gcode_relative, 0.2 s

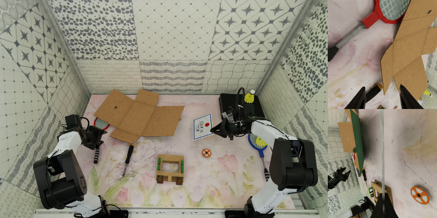R 374 -195 128, 28 75 -60, -18 -57 -80, 3. L 352 366 102, 52 -31 -79, 73 -32 61, 49. Camera -109 49 882, 64 1 -77, 0 -100 0

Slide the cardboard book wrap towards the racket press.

T1 G91 G1 X2.8 Y-3.0 Z38.8 A0.2 B-1.5 C0.0 S0.0
T2 G91 G1 X-0.3 Y0.2 Z0.3 A-0.2 B0.1 C-0.2 S42.1
